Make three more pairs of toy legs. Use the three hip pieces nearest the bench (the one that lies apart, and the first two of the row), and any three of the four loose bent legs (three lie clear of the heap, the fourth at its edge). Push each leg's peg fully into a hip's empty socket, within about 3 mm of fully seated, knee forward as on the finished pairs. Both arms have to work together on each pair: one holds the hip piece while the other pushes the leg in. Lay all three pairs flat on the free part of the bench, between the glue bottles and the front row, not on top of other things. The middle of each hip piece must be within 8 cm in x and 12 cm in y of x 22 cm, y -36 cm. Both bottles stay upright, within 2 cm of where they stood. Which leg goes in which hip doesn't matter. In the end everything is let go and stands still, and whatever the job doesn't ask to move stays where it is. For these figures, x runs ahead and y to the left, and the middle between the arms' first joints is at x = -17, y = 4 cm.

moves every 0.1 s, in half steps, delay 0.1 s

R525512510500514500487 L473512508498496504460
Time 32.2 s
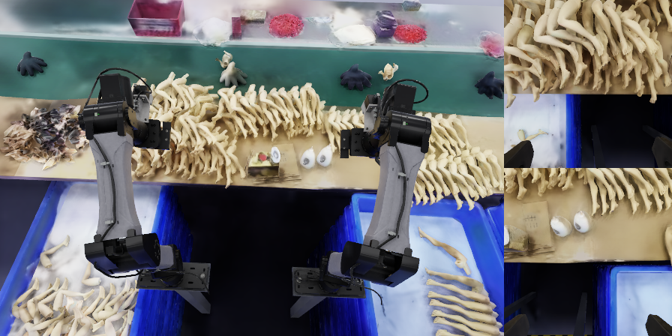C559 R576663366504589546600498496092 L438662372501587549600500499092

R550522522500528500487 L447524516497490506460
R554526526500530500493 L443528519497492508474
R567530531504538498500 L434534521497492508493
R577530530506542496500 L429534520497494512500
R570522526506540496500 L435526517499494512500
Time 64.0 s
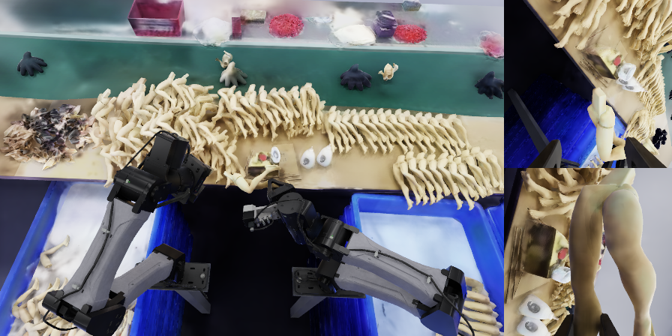C559 R519684353465535587476407528020 L475672350536578551549438561050

R521484514500510524490 L481470582527512512500
R528482518500514526490 L465472593529508514500
R519480514502512524490 L480468576527512512500
R517478513504510524490 L476468574527512514500
R521480514504510526490 L466470577527512516500
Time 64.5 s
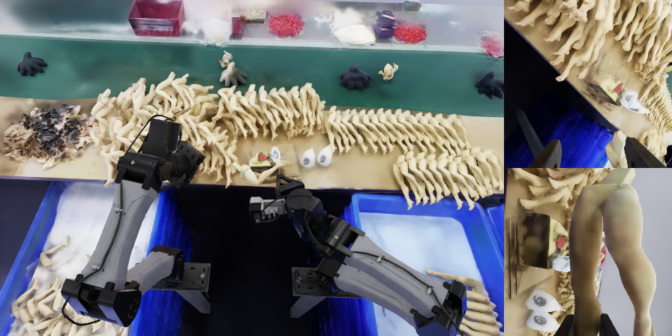C559 R524683356469534589487406531020 L468675362528579554554441560050

R532478517504514528490 L451470584530508518500
R521476512504510524490 L466470571525510514500
R517474511506510524490 L464472569525512514500
R519476510506510526490 L456474570523512516500
R529476514506514528490 L440478577524508518500
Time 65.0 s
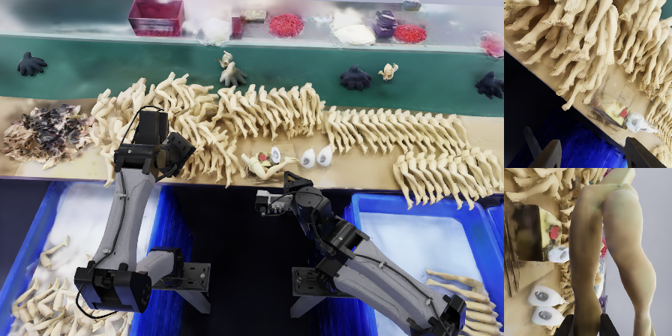C559 R529682358473531591498405531020 L458677371521579558558443557050

R523476510506510524490 L459476566521510516500
R521474508508510523490 L455474562523512516500
R523472508508510525490 L445474561524510518500
R531472512510512527490 L425480566522508520500
R523476510508510523490 L447480559520510518500
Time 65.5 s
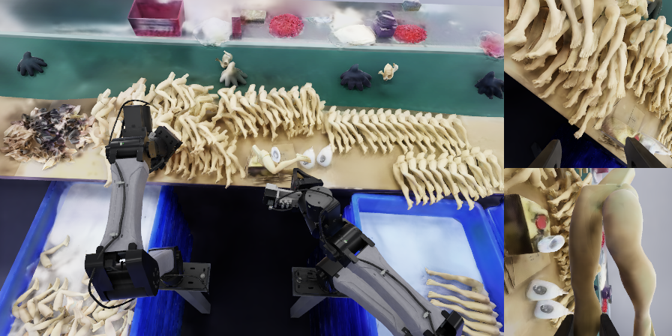C559 R536680360479526594512405529020 L446680378513579560562446557050

R519474509510508523490 L446480555520512518500
R521472506510508525490 L438476553520512520500
R531470508512512527490 L418482555520508522500
R523472506512510523490 L438480551518508519500
R520472504512508523490 L440480547518510521500
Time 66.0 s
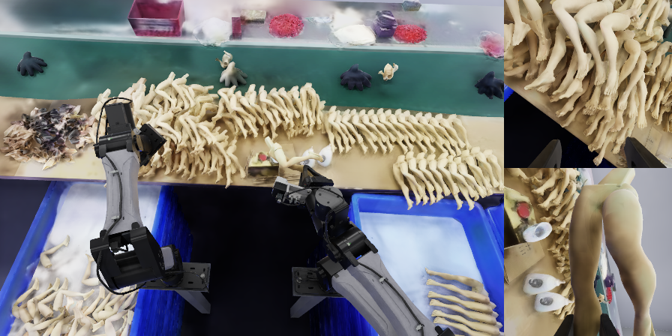C559 R542679361485522596524406525020 L432683383505579561566451558050

R522472504512508523490 L431480544518512521500
R533468505514512525490 L413486543518508523500
R522470504514508521490 L433482542516510521500
R522472502514508521490 L435482539516512523500
R526470502514508523490 L427484536516512523500
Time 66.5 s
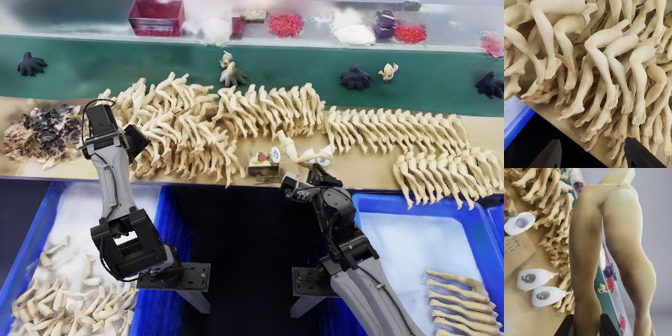C559 R548677362490518598534408521020 L420686385498578562569456558050

R534468503516512525490 L408488532514508525500
R524470504514508521490 L428486532514508521500
R521474506512508519490 L432486530514510521500
R525476508510510519490 L424486526514510523500
R535478511510514521490 L405492520512508525500
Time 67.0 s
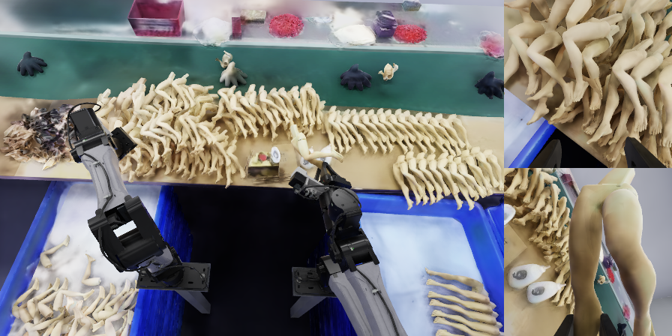C559 R554676363497515599544412515020 L407689384491578562572462558050

R527480510509510517490 L426490522510508521500
R525484516507510517490 L427490518510510521500
R528492520503510516490 L423488514510512523500
R536496525499514516490 L406492510510510525500
R526490518503510514490 L423488514510510523500
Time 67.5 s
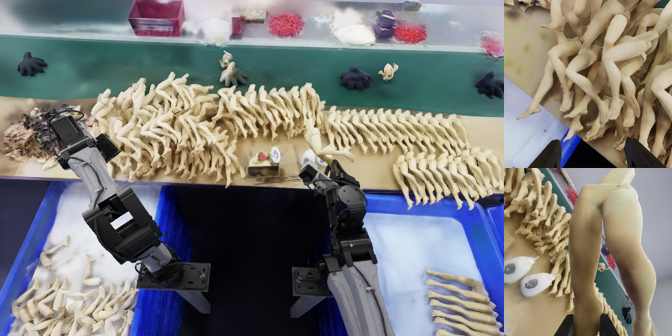C559 R562677365507516598553416510020 L393693381484578561573468560050

R526486518505510514490 L427488512510510523500
R530480518507510515490 L422486508508510525500
R540482523505516516490 L406494500508508525500
R530480520505510514490 L422492504508508521500
R528474518507510513490 L424492502508510523500
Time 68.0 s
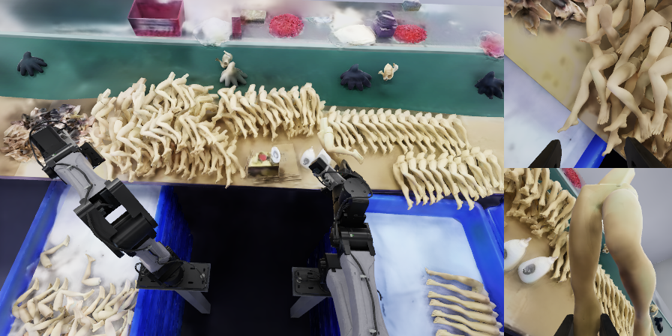C559 R570682368516524596560420510020 L380697376478578559574475562050

R534468517509512515490 L422488498506512526500
R542466519509514515490 L409494489506510526500
R532458517513510511490 L423494496506508522500
R532454517515510511490 L425494494504510524500
R534450519515510513490 L423492490504512526500
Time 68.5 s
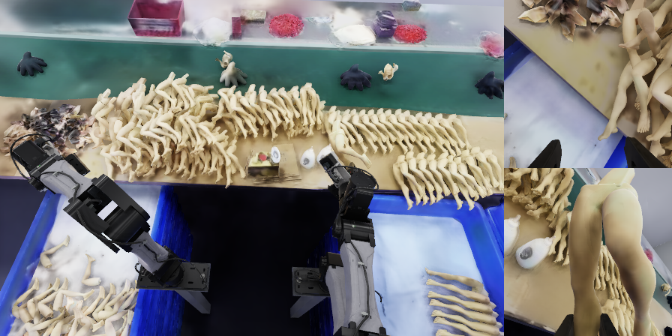C559 R577688369523532592567426509020 L368701369472578556575481564050

R546454520513514513490 L414498481504510526500
R534452519515510511490 L425494486504508524500
R534452517515510511490 L427494486504510524500
R538454517515512511490 L426494482502510524500
R550456518515516513490 L417502471500510524500
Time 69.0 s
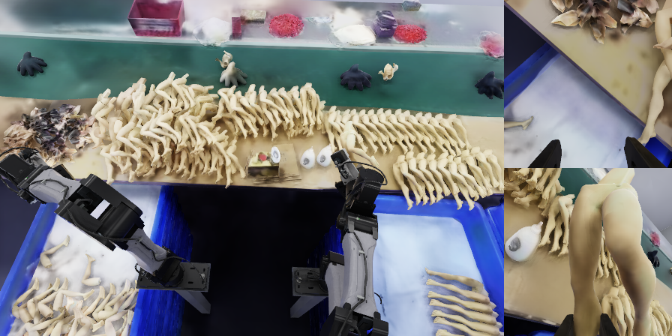C559 R585691371529537588573432505020 L358705362466577554576488564050

R536452517517512509490 L428498478502508522500
R537456515517510509490 L430496478502510524500
R541460515515512509490 L430496476500512524500
R553458514515516511490 L423504462500510524500
R539456515517510507490 L431502471500508522500
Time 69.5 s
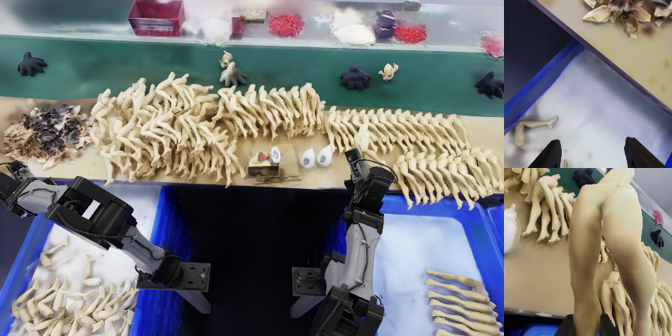C559 R593694370535542584579439498020 L349709352461577551576495565050

R539456513517510507490 L435500469500510522500
R543458513517512507490 L435500467498510524500
R553464510515514509490 L430510456498510524500
R541460513515510507490 L439506465498508522500
R541458513515510507490 L441514467498510520500
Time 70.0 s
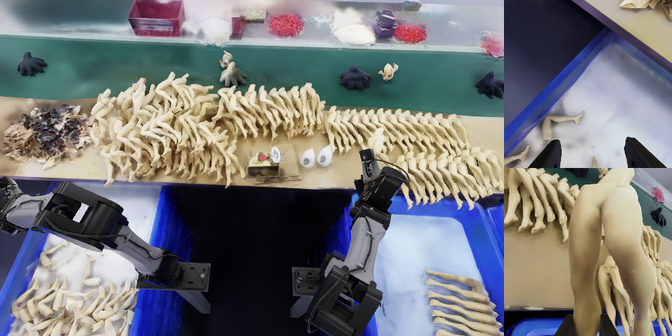C559 R602698369540547579583446490020 L340713340455576547574502567050

R545460512517512507490 L443520467498510520500
R557466507515514509490 L442534455496510520500
R545464508514510505490 L449526464497508518500
R541468511512510505490 L458540475499508516500
R543472515513510507490 L467558487499510514500
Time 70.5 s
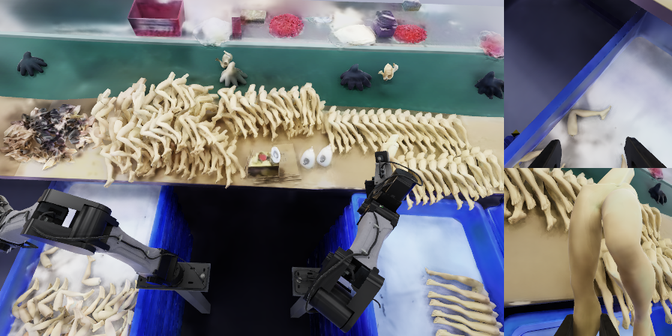C559 R609701367543551575586453482020 L333718330450575543573510568050

R553480512511512509490 L471582484499510512500
R545474512512510505490 L477568490499510510500
R534480519508504505490 L477566494501508512500
R528490526506502505490 L478564504503510514500
R533504529503502510490 L481582508503508512500
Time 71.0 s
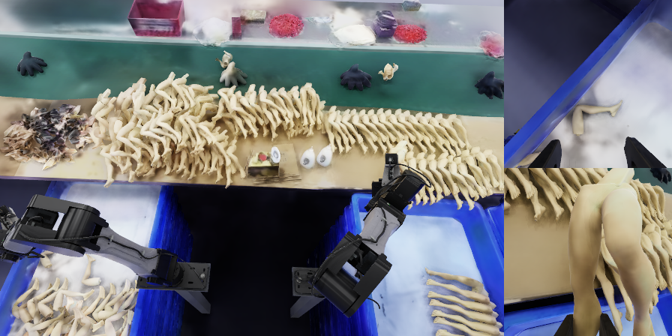C559 R615706366544556570589460477020 L331731327449575542574512567050

R528494524504502506490 L485570507503508510500
R522498528502500504490 L482568505503508510500
R519500533502496504490 L478568504503508512500
R517512537498496506490 L478578504503506512500
R515506533500496506490 L486570503503506508500
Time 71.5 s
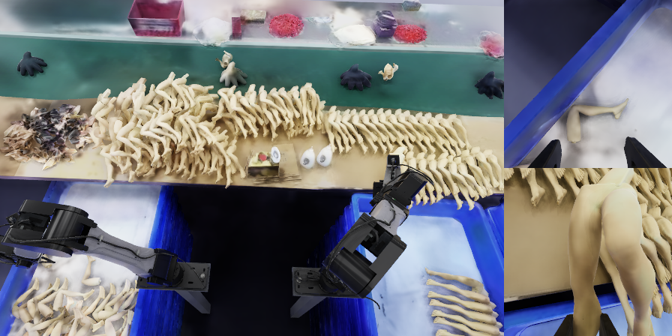C559 R617715368539565565592467478020 L331745327449575542574513566050

R513500533502496504490 L482558497503506508500
R511494533502496502490 L471542494503504508500
R509496533502496502490 L467540493503504508500
R507494532504494500490 L465534495502504506500
R508492527504496500490 L462522497503504508500
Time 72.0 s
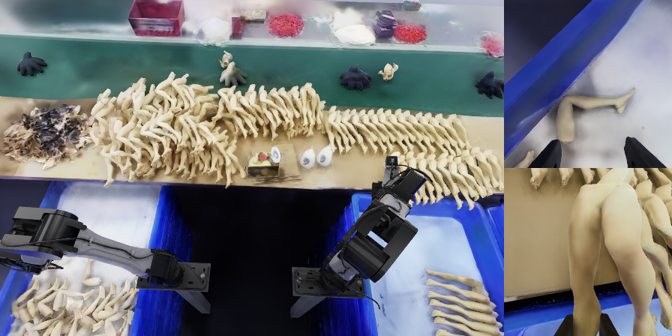C559 R617722369534571561594472481020 L331757325451577542574510567050

R508488527504496500490 L464516499503504510500
R508486529506496498490 L468516499503504510500
R508486529506496498490 L472520498503504508500
R508486527504496498490 L470520498503504508500
R510488527 L470518498503504508500
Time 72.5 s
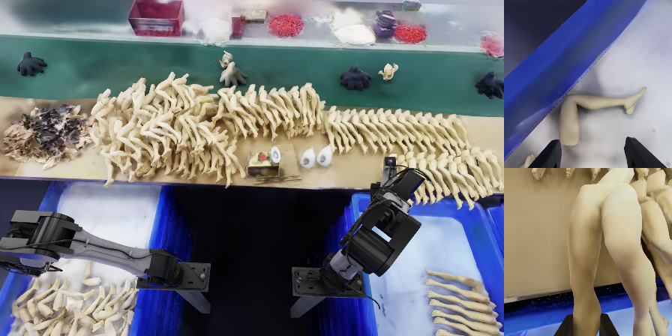C559 R617725370532573560595473482020 L329761324451577541573510568050

R510484527506496498490 L472512500503506508500
R510480525506498498490 L474508502503506508500
R512476525508498497490 L476506504503506508500
R512474525508498495490 L480506504503506508500
R510476523508498497490 L482508503502506506500
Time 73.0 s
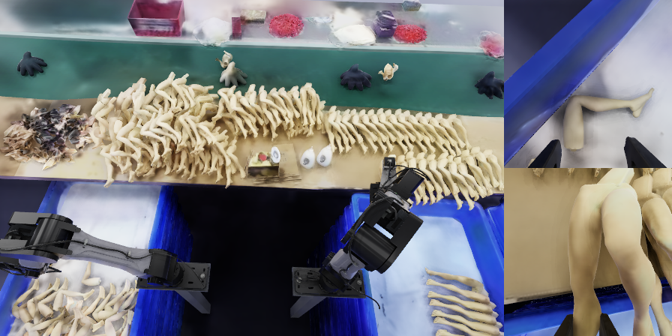C559 R617726370531574559595474482020 L327762323451577541572510568050

R510478523506498498490 L482508503502506506500
R508480519506498498490 L484506505502506506500
R503488514 L490500505502504506500
R498498504 L492496505502504506500
L494496502
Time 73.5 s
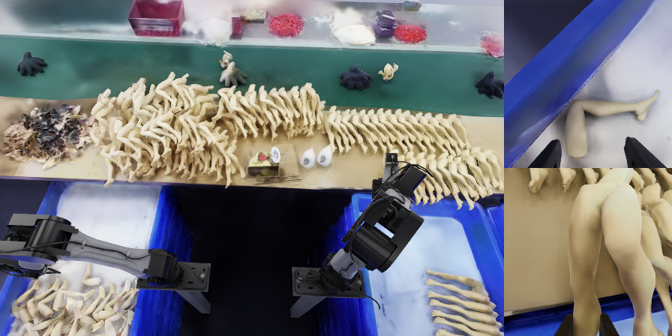C559 R619723373532572561595473482020 L326763324450576543574511567050

hold
hold
hold
hold
R500508502498500500490 L491516493500496498490
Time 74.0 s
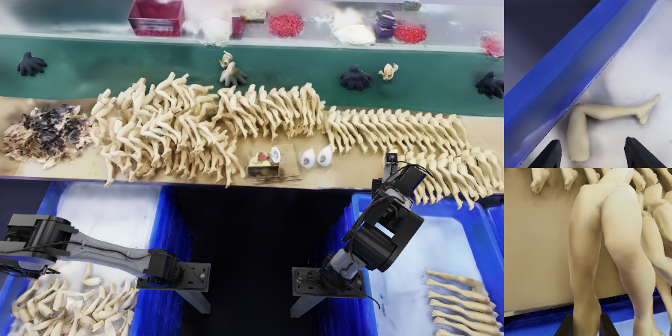C559 R618723373532572562595473483020 L325763324450575544574512566050

R500514502496498502490 L481530484500494498490
R500520502494498504490 L474544478500494496494
R502520504494500504490 L476546474500492496500
R502512502 L485532483500494496500
R502514502496500502490 L495526492
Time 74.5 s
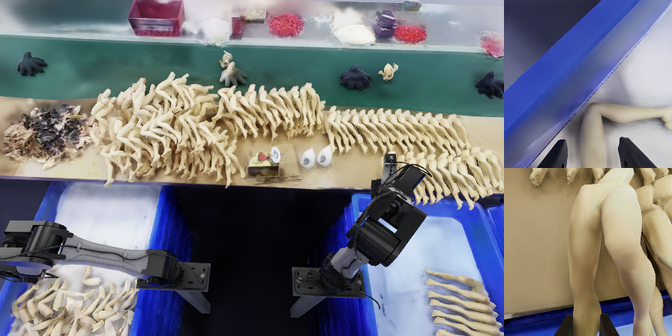C559 R618727374530574560595475484020 L321770321449575542573511568041

R500516502496500502490 L498526498500498496500
R502518502494500502490 L500530500
R502516502494500502490 L502530500500498494500
R502512502 L504526500500498494500
R502508500 L500514500
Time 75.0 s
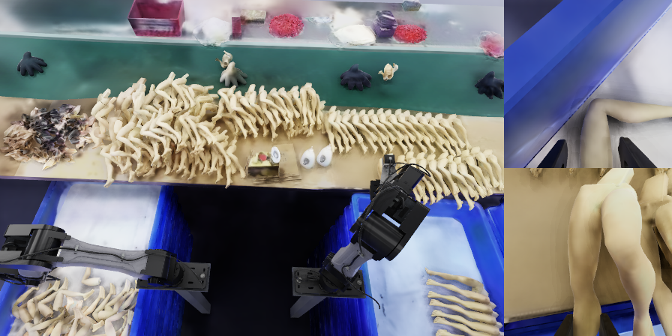C559 R618730374528576558596477485020 L320775320450576542572510568041

R500510498496500502490 L502514500
R502512498 L506518500
R502514498494500502490 L508524499500498494500
R500514498 L508524499500498494500
R500508498 L504514500
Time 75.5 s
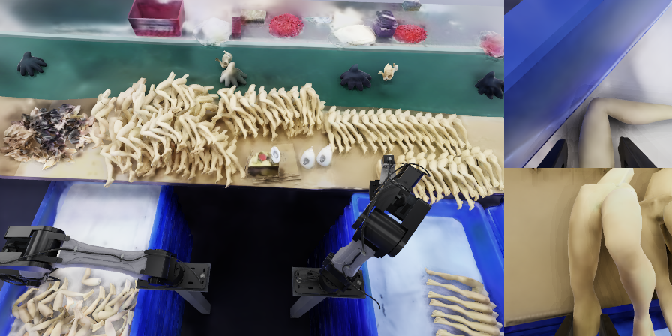C559 R618732375527578557596478485020 L320778320451576542573509568041

R500506496 L504506500
R500504496 L502504500
R502504496 L502504500
R502504496 L504504500
R502504496 L504504500
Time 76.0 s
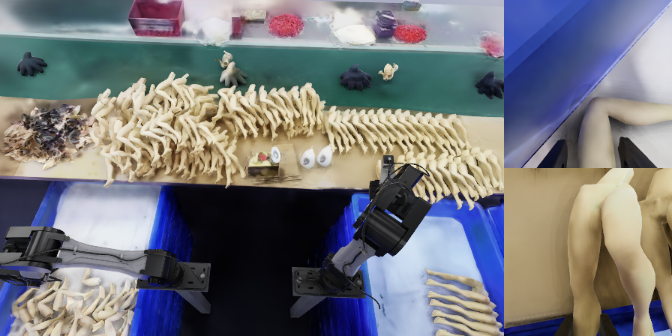C559 R618732375526578557597478485020 L320779320451576542573509568041

R502502496 L506504500
R502502496 L506504500
R502502496 L506504500
R500502496 L506504500
R500502496 L506504500
R500502496 L506504498
R500502496 L506504498
R500502496 L506504498
R500502496 L506504500
R500502496 L506504498
R500502496 L504504498
R500502496 L504504500
R500502496
hold
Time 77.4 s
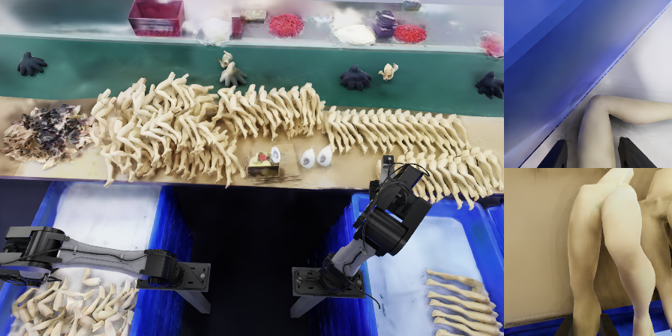C559 R618732375526578557597478485020 L320779320452577541572508569041

R500502496
hold
R500502498498500500516 L502502500500500498460
R500500498500500500516 L502502500500500498460
R500500500500500500514 L502502500500500500478
L500500500500502500478
L500500500500502500478
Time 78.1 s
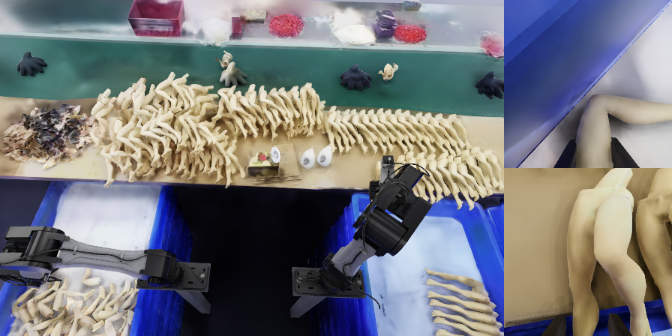C559 R618733375526578557597478486034 L320779320452577541572508569024

hold
R498488494 L504470502
R495474488 L508440501
R493468485 L510424501
R493456485 L510396499
R495454482 L498374500501504508490
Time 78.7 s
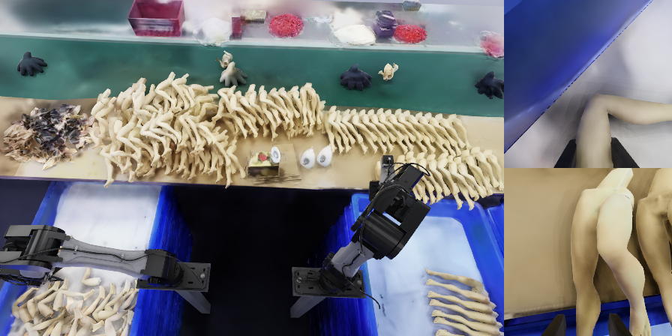C559 R617730373526579556597478486034 L325777320456580541572504569024

R494458478 L498362502501506512490
R493430464 L508346501501510510490
R490404451 L526336502503512508490
R483380445502496502500 L538330501502514506490
R472376448502490502500 L544326502504516506490
